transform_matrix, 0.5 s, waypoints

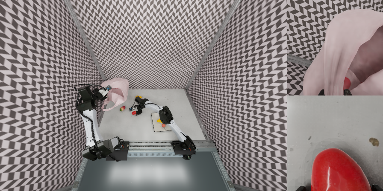R 344 164 18, -7 49 -87, 95 31 10, 66. L 352 378 413, 93 -17 -34, -37 -56 -74, 18. Camera -107 66 900, 63 0 -78, 0 -100 0
right matrix: -0.314 0.947 -0.070 0.344 0.816 0.307 0.489 0.164 0.485 0.096 -0.869 0.018; gripper: 0.066
left matrix: 0.064 -0.374 0.925 0.352 -0.811 -0.560 -0.170 0.378 0.582 -0.739 -0.340 0.413; gripper: 0.018

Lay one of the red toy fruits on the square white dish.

right matrix: -0.317 0.947 -0.046 0.348 0.812 0.296 0.504 0.169 0.491 0.123 -0.863 0.025; gripper: 0.011
left matrix: 0.064 -0.374 0.925 0.352 -0.810 -0.560 -0.170 0.378 0.582 -0.739 -0.339 0.414; gripper: 0.000
